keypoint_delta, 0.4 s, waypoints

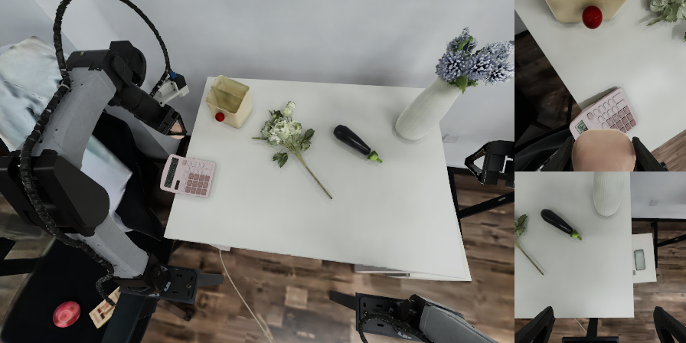R 382 403 171, 6 88 47, 99 1 -15, 93. L -259 550 369, 30 95 8, 79 -21 -57, 54. Camera 716, -7 92 39, 100 7 0

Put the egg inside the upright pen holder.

R500500500 L615526613469512569465480552
